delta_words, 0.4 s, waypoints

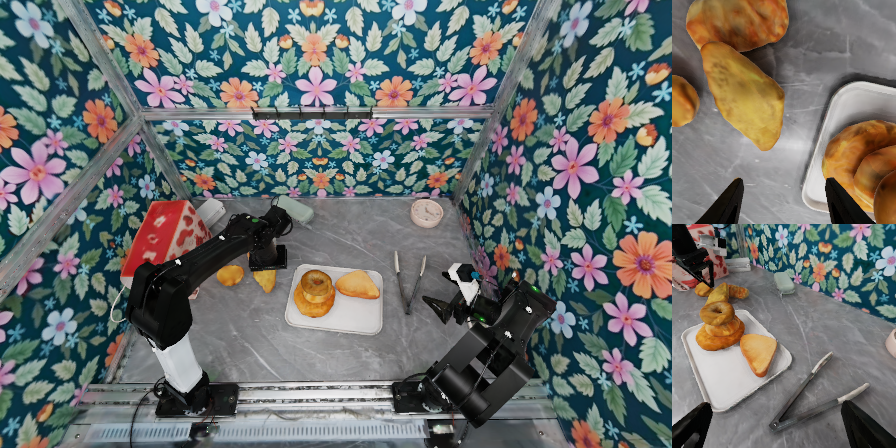R 260 670 335, -68 35 65, 70 1 72, 92. L -199 760 448, -4 99 17, 99 3 10, 59. Camera 884, 0 77 63, 100 0 0

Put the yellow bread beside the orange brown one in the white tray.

R right 0 open 1 L left 38 down 28 away 13 tipaway 5 ccw 5 tipleft 1 open 33
